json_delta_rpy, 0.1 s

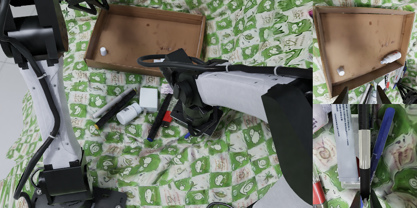R 228 -33 31, 18 -8 -98, -33 -94 2, 11. L 437 254 161, 16 -50 -85, -2 -86 50, 35. Camera -118 -2 713, 49 10 -87, 20 -98 0

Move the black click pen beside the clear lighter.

{"right": {"position": {"x": 1.7, "y": 2.2, "z": 8.9}, "grip": 0.07}, "left": {"position": {"x": -0.6, "y": 0.1, "z": 0.0}, "rotation": {"roll": -0.1, "pitch": 0.3, "yaw": 0.0}, "grip": 0.39}}
